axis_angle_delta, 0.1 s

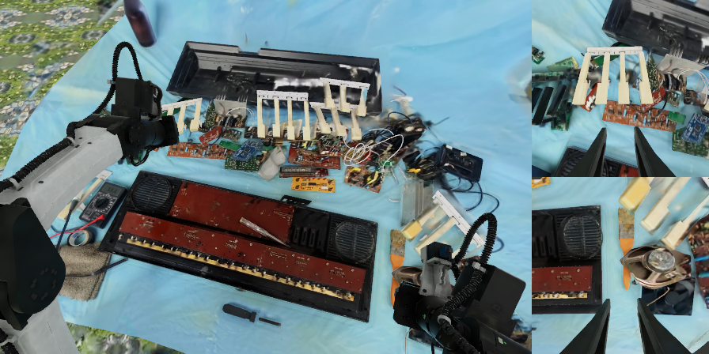R 314 -301 93, 38 1 -92, -1 -100 -2, 36. L 550 311 108, 60 14 -79, 36 -93 11, 35. Camera 183 -49 682, 47 13 -87, 26 -97 0

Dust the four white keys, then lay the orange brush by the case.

right position: 0.0 -0.4 -0.8; rotation: -0.50 0.77 0.40 1.2; gripper: 3.5
left position: 1.9 0.1 0.6; rotation: 0.22 -0.88 0.43 3.3; gripper: 3.4
